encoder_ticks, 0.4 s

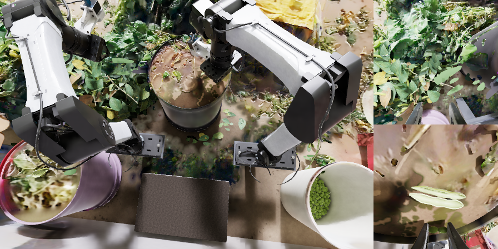R joints 41 96 83 -81 0 -10, 215 -44 339, -5 -4 -100, 77 -64 -1, 25. L joints 29 74 71 -71 15 43, 248 318 389, 35 -10 -93, -27 -96 0, 36. Camera -83 -1 923, 23 7 -97, 9 -99 -5
2514,3140,2989,1132,2051,1936,25,2384,2895,2858,1236,2219,2532,36

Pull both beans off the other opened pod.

2510,3117,2957,1169,2056,1933,23,2384,2895,2858,1236,2219,2532,36
